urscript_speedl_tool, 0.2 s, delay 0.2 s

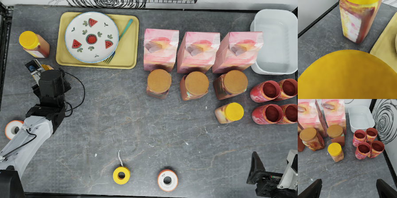R 328 619 -61, 9 62 78, 99 1 -12, 89. L -342 815 200, -43 66 62, 82 1 57, 55. Camera 865, 1 99 15, 100 -1 0

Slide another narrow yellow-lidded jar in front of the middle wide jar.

speedl(in_tool([0.000, 0.000, 0.000, 0.00, 0.00, 0.00]), a=5) # right
rq_move(0) # right
speedl(in_tool([-0.055, 0.067, -0.057, -0.10, -0.02, 0.10]), a=5) # left
rq_move(109) # left
